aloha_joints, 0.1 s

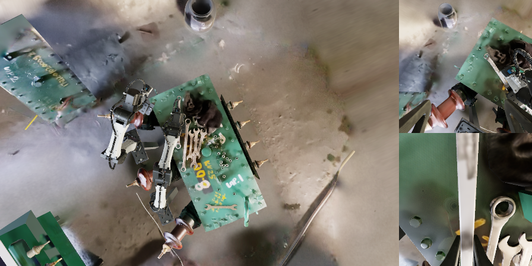R joints 54 138 120 -62 -2 -11, 295 213 48, 9 16 -98, 91 -41 1, 16. L joints 44 76 99 -83 6 11, 212 386 326, 43 27 -86, 53 -85 -1, 94. Camera 423 35 2001, -1 4 -100, 92 -40 -3
[0.775, 1.324, 1.723, -1.448, 0.105, 0.191, 1.00, 0.948, 2.408, 2.093, -1.074, -0.027, -0.197, 0.17]

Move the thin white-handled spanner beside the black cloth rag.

[0.775, 1.324, 1.723, -1.448, 0.105, 0.190, 1.00, 0.960, 2.456, 2.144, -1.084, -0.052, -0.291, 0.00]
